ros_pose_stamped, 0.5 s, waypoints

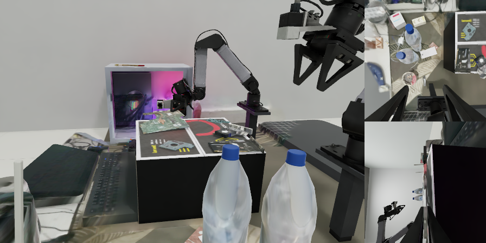R 407 -244 236, 52 84 -13, -4 -13 -99, 8. L 213 363 447, 41 -1 -91, -1 -100 1, 68. Camera 543 806 507, -16 -94 -29, -99 16 1
right_pose: {position: {x: 0.4074, y: -0.2439, z: 0.2359}, orientation: {x: -0.727, y: 0.191, z: -0.191, w: 0.631}}
right_gripper: {position: 0.0082}
left_pose: {position: {x: 0.2128, y: 0.3634, z: 0.4474}, orientation: {x: 0.978, y: -0.002, z: 0.210, w: 0.005}}
left_gripper: {position: 0.0685}

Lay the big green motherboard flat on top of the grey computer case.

right_pose: {position: {x: 0.3966, y: -0.2436, z: 0.2764}, orientation: {x: -0.711, y: 0.230, z: -0.189, w: 0.638}}
right_gripper: {position: 0.0000}
left_pose: {position: {x: 0.2129, y: 0.3633, z: 0.4475}, orientation: {x: 0.978, y: -0.002, z: 0.210, w: 0.005}}
left_gripper: {position: 0.0689}
